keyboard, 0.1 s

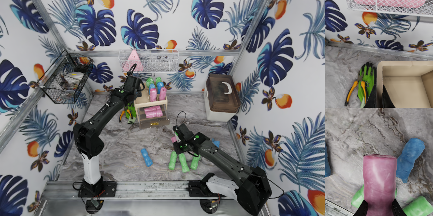R 91 775 321, -23 93 29, 91 11 39, 28. L -190 612 636, -16 57 81, 98 1 19, 8. Camera 886, 0 78 62, 100 0 0

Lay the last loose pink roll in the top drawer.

R> a6 r18 i1 q4 l1 x28 L> x8
